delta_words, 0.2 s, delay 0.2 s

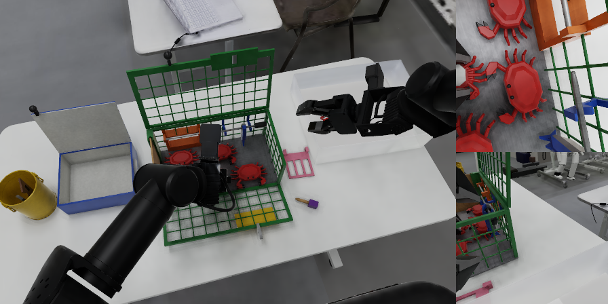R 194 702 466, -74 61 29, 57 79 -20, 59. L -40 836 366, 2 90 44, 100 0 -4, 30. Camera 863, 0 88 47, 100 0 0

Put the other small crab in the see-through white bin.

R left 87 up 31 near 67 tipnear 12 ccw 1 tipleft 25 open 1 L right 1 tipaway 0 close 7
